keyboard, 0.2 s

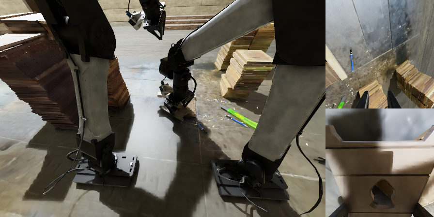R 65 369 337, 3 100 -3, 74 0 67, 81. L -12 120 560, 27 84 48, 28 -54 79, 25. Camera 418, -2 73 68, 100 3 0

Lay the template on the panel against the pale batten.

R> d7 w6 e8 x4 L> x1
